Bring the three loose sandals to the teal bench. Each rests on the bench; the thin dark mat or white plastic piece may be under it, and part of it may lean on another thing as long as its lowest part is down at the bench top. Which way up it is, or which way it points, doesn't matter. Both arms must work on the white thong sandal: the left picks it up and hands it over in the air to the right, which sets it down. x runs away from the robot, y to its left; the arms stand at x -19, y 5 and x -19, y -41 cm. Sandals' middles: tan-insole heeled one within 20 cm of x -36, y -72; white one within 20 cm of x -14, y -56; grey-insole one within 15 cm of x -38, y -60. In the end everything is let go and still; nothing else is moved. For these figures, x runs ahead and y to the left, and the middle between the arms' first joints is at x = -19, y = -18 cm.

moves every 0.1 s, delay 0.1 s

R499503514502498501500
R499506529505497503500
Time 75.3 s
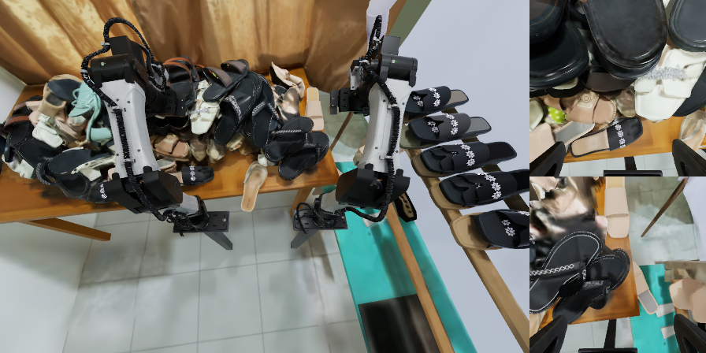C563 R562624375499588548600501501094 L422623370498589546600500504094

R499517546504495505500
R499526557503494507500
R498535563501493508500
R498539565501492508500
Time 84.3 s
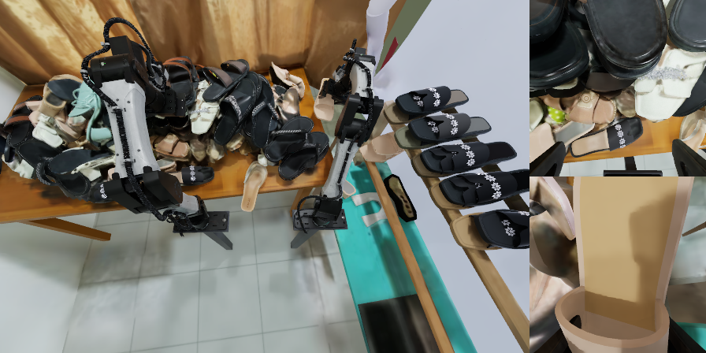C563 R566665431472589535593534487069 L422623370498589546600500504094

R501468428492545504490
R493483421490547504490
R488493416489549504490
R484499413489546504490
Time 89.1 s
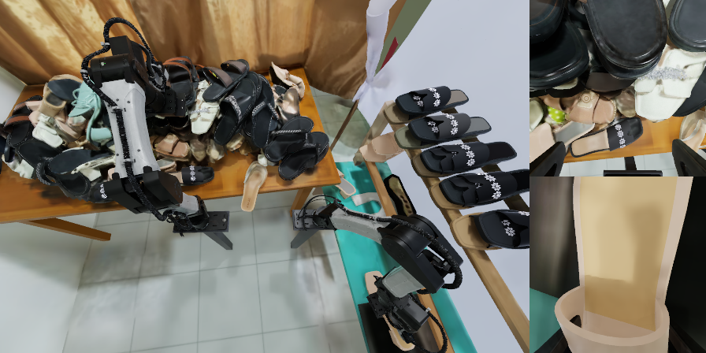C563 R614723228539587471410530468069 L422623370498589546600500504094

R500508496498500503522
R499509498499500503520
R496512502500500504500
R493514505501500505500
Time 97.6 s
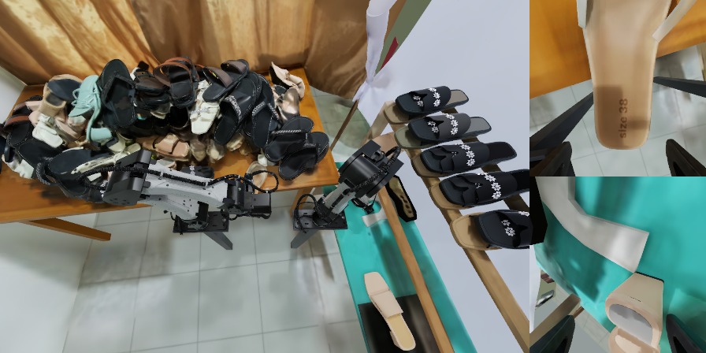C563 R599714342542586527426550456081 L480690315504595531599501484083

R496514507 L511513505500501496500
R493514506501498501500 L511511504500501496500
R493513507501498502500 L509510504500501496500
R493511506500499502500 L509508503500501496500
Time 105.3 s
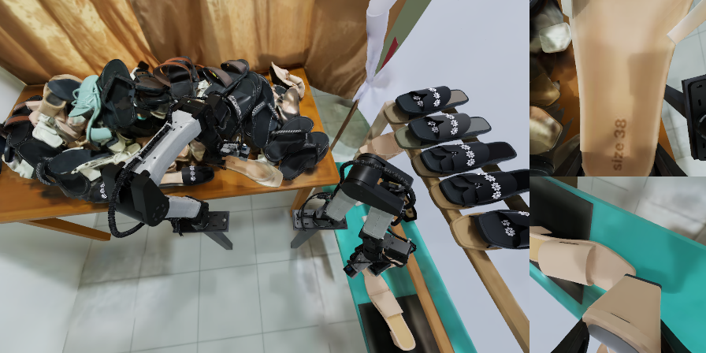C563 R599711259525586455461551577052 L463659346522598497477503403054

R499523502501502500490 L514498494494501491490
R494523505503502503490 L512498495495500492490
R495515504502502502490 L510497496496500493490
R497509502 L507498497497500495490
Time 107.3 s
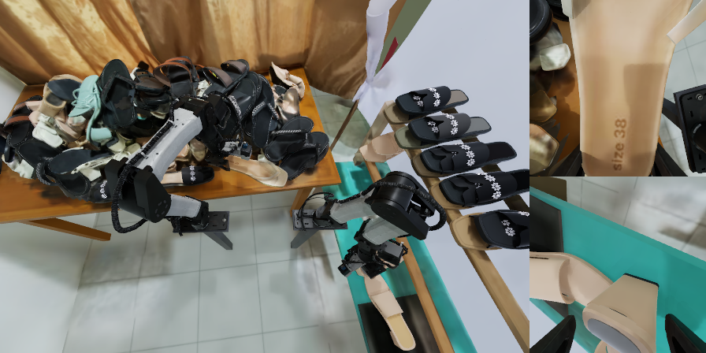C563 R598720260522588458463548580079 L467658344530595491476498403054

hold
hold
hold
R489499507503501504500
R479498515506502508500
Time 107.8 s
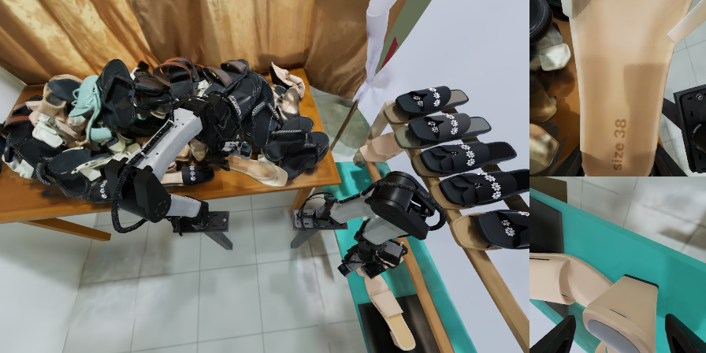C563 R597720260522588457463548580079 L467658344530595491476498403054

R481490521506495508500
R488482524505488506500
R498478523504473503500
R506478523504460501500
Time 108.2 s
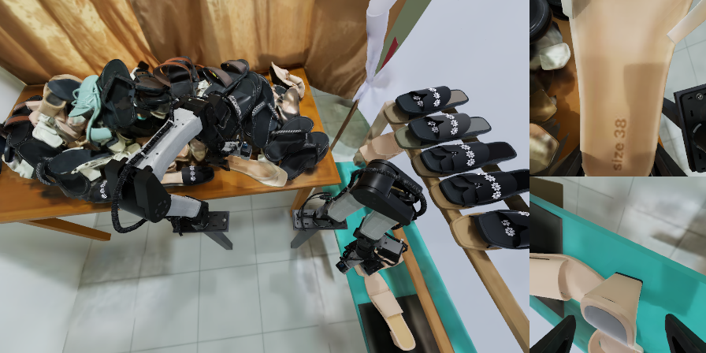C563 R594716263520589460458545579079 L467658344530595491476498403054

R504481524505452501500
R501483526506449501500
R499482530505446500500
R500479533504444498500
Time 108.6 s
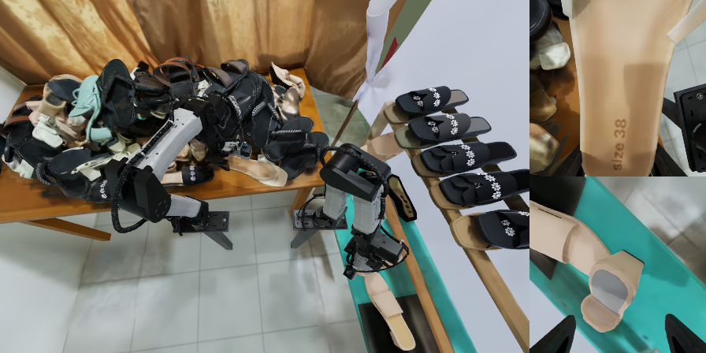C563 R594709267532590471431543558079 L467658344530595491476498403054

R503474535502443495500
R505469535500443492500
R507464535498445489500
R506463535497447488500
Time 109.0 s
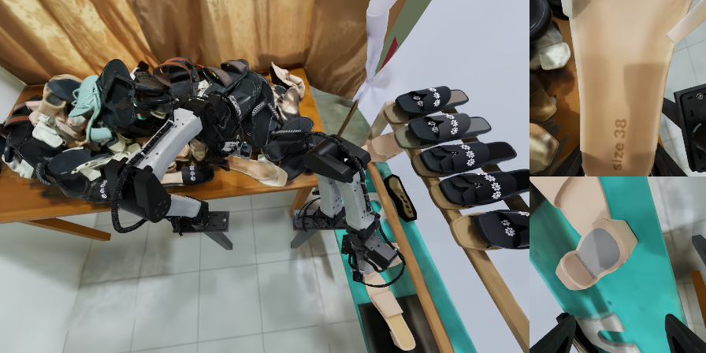C563 R591703275541591491411542519079 L467658344530595491476498403054

R505463538497448487500
R504463540497449486500
R504462543497447485500
R504460545497446484500
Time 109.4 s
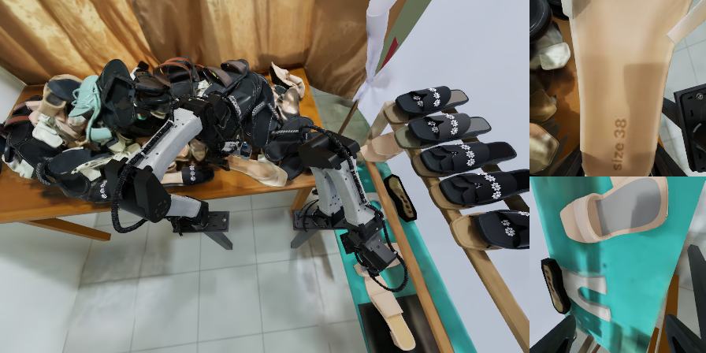C563 R590696284547588509416548476079 L467658344530595491476498403054

R503458547498445483506
R503457549498445482506
R500458552499444481505
R497459553501444481500
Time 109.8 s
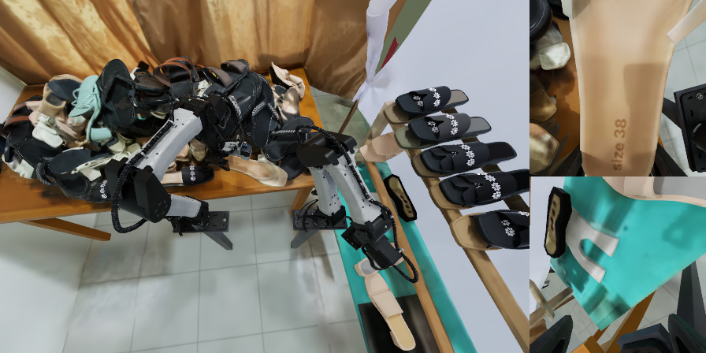C563 R589687296544584531443553437085 L467658344530595491476498403054

R492460553502445481500
R489461553504446482500
R484463552505447482500
R480465551507448483500
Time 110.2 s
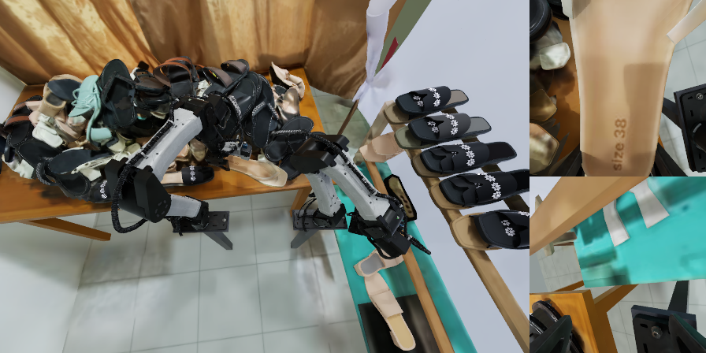C563 R585679310529581551493555417086 L467658344530595491476498403054

R475466548509449482505
R472467547510449483505
R469469544511450483500
R466470542512451483500
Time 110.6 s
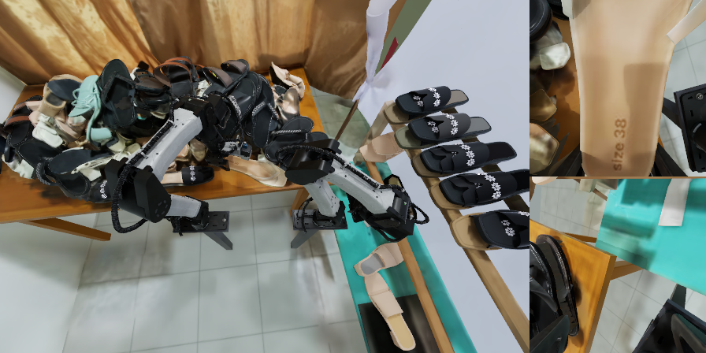C563 R576674323504577563545555430090 L467658344530595491476498403054

R464472537514453484500
R462473533515454485500
R461472529515455487500
R460472526515455488500
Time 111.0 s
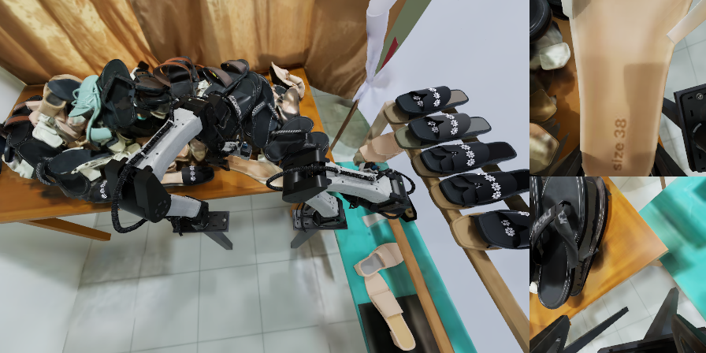C563 R564671332478575562581550469090 L467658344530595491476498403054

R461469521515456489500
R461469518514457491500
R462466513514459491500
R461466511514459492500
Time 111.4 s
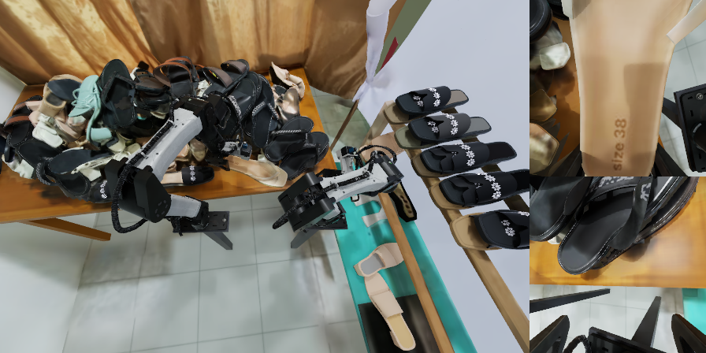C563 R551666336457576550590538519090 L467658344530595491476498403054

R462465507515461493500
R462465505514462493500
R463465502514465494500
R464466500514466494500
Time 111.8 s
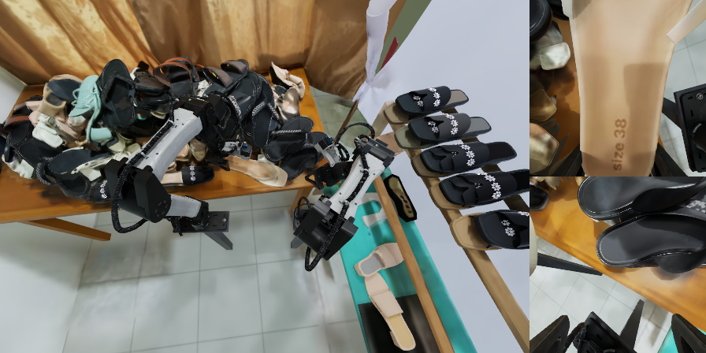C563 R540659336445577533573525563090 L467658344530595491476498403054

R465468499514470495500
R466469499515472496500
R467470498515476498500
R469471498515479500500
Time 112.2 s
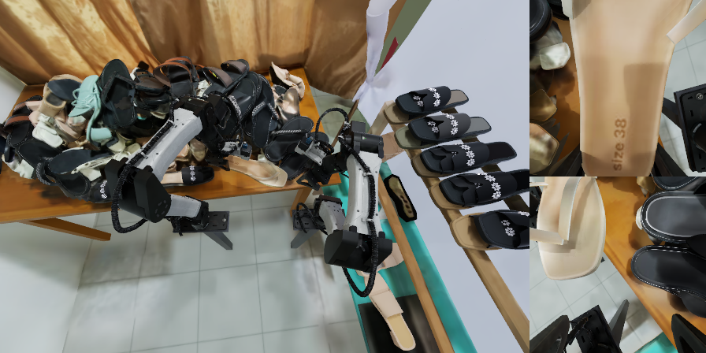C563 R529653332441579517543513589090 L467658344530595491476498403054

R474475498512484502500
R479477500510488504500
R486480504508495505500
R491482506507498506500
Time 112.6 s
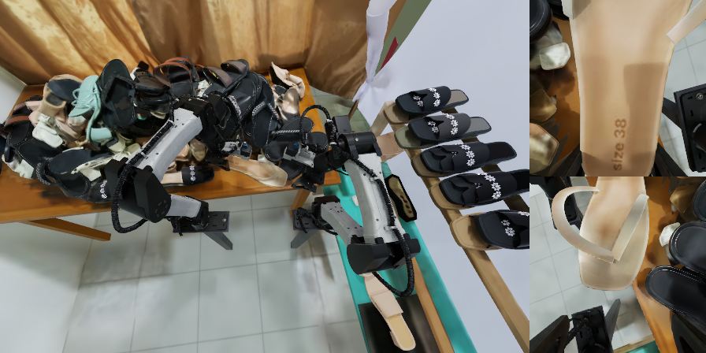C563 R522650329441580509523506597090 L467658344530595491476498403054

R493484507507500506500
R493484507507500506500
R492484506507499506500
R492484506506499506500
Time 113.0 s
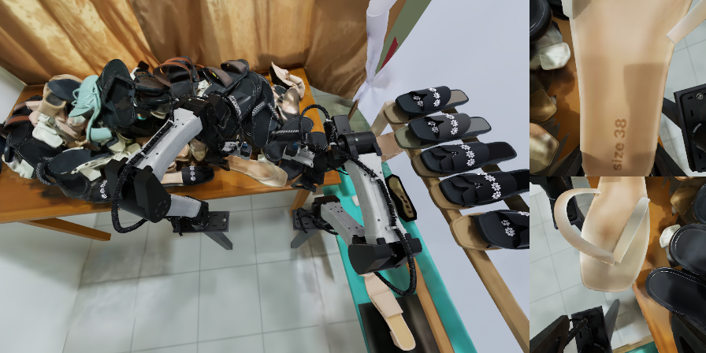C563 R522649329441580509523506597090 L467658344530595491476498403054

R493485505505500505500
R494489503503500505500
R495494501502499504500
R496497499
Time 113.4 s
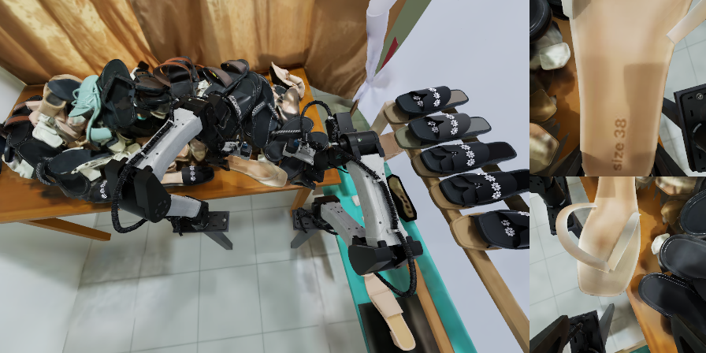C563 R521646330439578514523501597090 L467658344530595491476498403054

R498499499
hold
hold
hold
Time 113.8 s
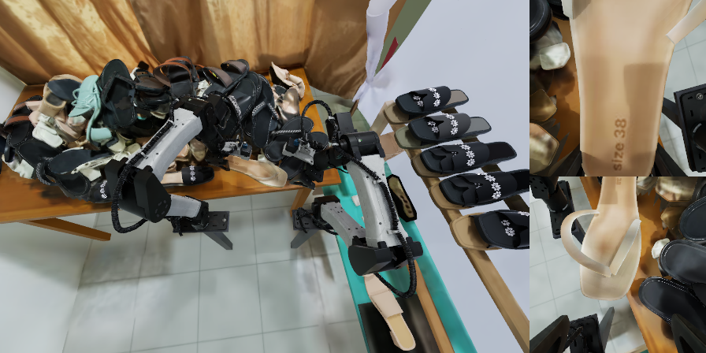C563 R520645330437576514523501597090 L467658344530595491476498403054

hold
R498504502499504499500
R496506505499509499500
R494510503499509499500
R495516501498510498500
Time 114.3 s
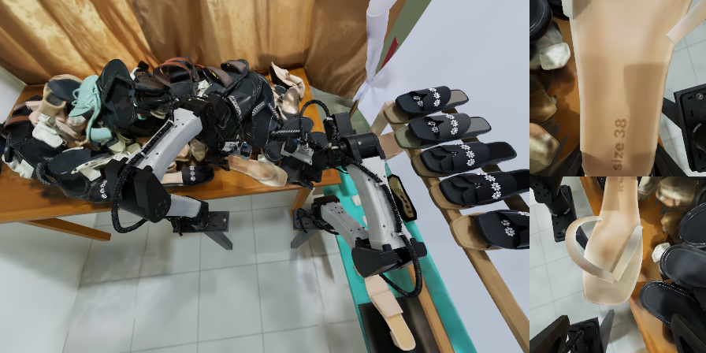C563 R518644330435575515523500597090 L467658344530595491476498403054

R497519502497510497500
R497518504498511496500
R498517507498512496500
R499516508499512496500
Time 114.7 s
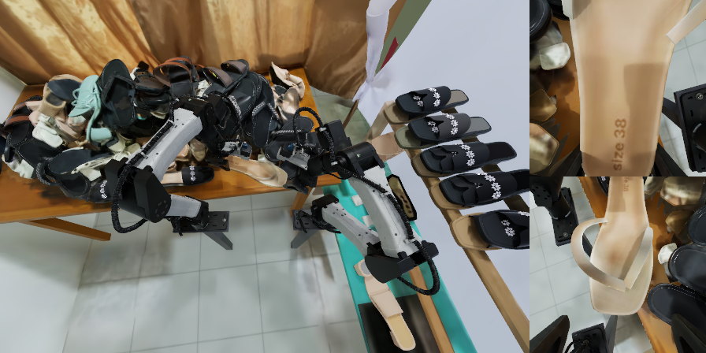C563 R515647327435575515526502597090 L467658344530595491476498403054

R499515509500512496500
R498515509501511497500
R496514509502510498500
R494514511502509498500
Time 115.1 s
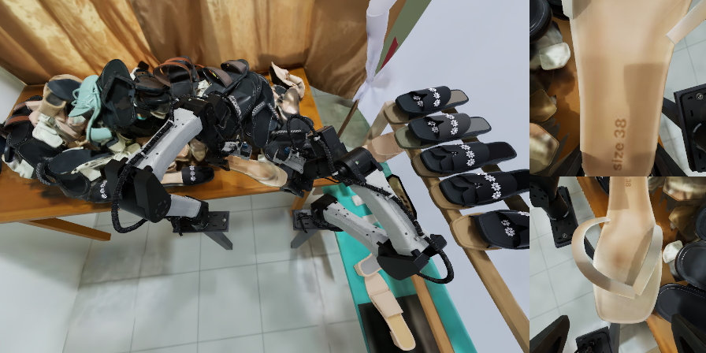C563 R513650326437576517529503596090 L467658344530595491476498403054

R492516514503508498500
R491520517503507498500
R491522518503507498500
R491521518503507498500
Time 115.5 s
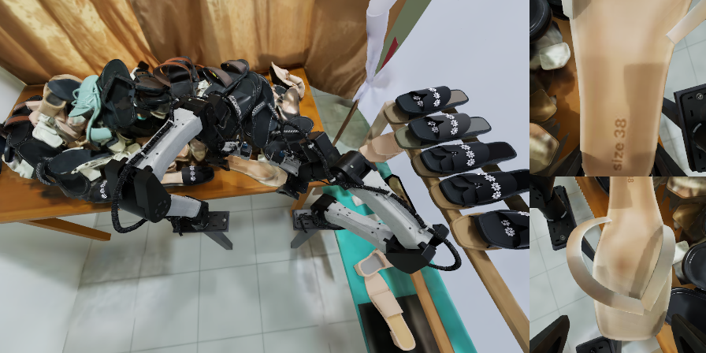C563 R510654326437576517531504595090 L467658344530595491476498403054

R491520515502505497500
R492521514502504497500
R495517512501504497500
R498513511502504497500
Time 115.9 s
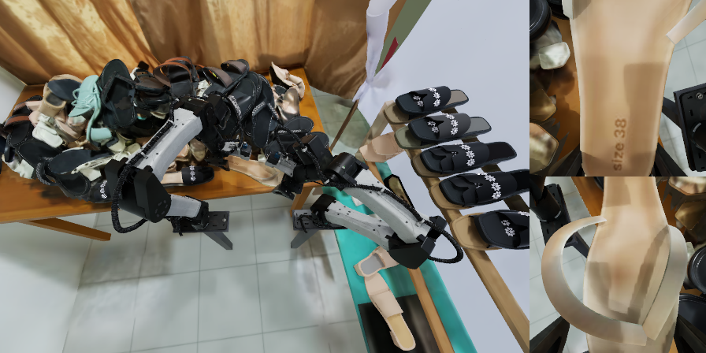C563 R507658327437576518531504595090 L467658344529595491476498403054

R500509510502504497460
R501509510502504497460
R500509507501503498460 L501500503
R500509507501503498460 L501500504
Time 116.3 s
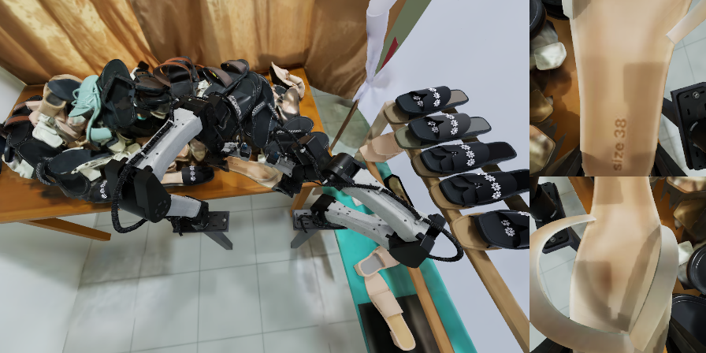C563 R507659328438576519533503595073 L466658343529595490475497403054

R500508507501503498460 L502500504
R501506506501502498490 L503500503
R502505504500502498490 L503500502
R502504504500502498490 L504499502
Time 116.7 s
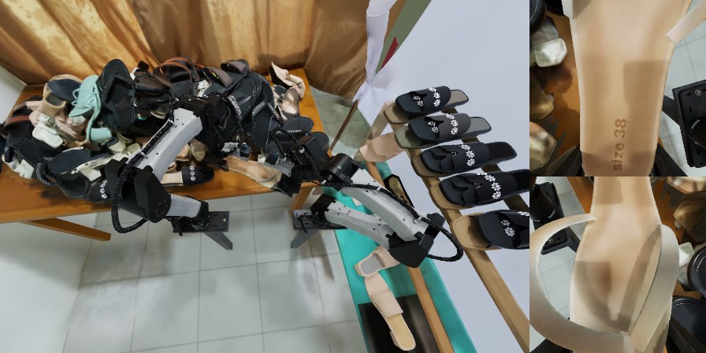C563 R506660329438576519532503595073 L466659344528596491476498403054

R502503503 L504499501
R502503502 L504499500
R502502501 L504499500
R502502500 L504499499
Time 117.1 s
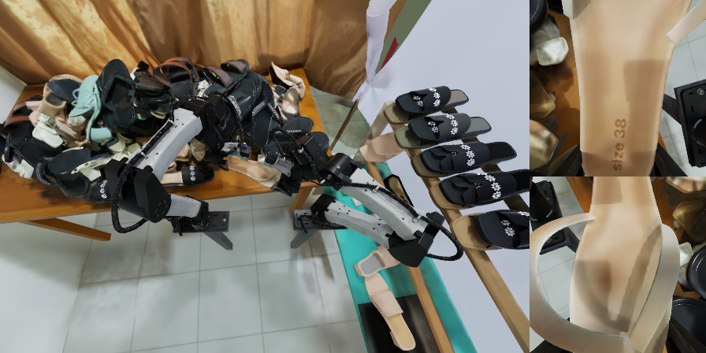C563 R506660329438576520533502595073 L466659345527596492476499403054

R502502500 L504499499
R502502500 L504499499
R502502500 L504499499
R502502500 L504499499
R501502500 L504499499
R501502499 L504499499
R501502499 L504499499
R501502500 L503499499
R501501500 L503499499
R501501499 L503499499499499498529
L503499499499499498529
L502500498500500499525
R497491498502497503490 L488505501503503508500
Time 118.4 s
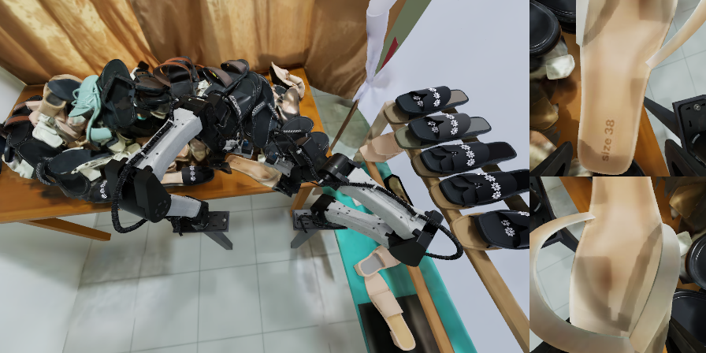C563 R508663330443580521538502593074 L470657344538592489479498402082

R494487498504495505490 L482507503504503511500
R494487498504495505490 L481508503504503512500
R494488498503495504490 L476499495501505513500
R494489499503496504490 L471491487497506514500
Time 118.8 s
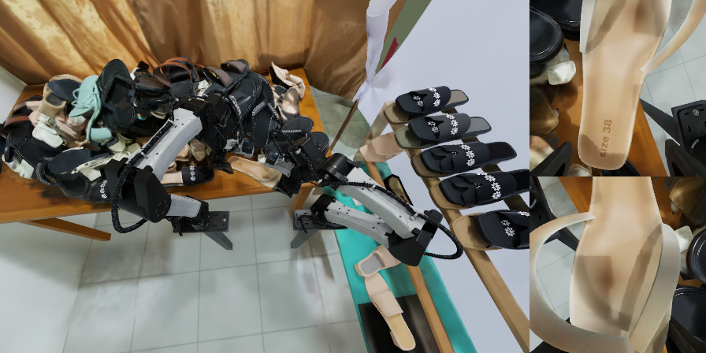C563 R508664330444580521538503592073 L471657344539591489478498402082

R495489499502497504490 L468480503502500513500
R495490500502498503490 L466475521508494511500
R503491495500494501490 L456481529510486511500
R512495490498490499490 L447489529508480512500
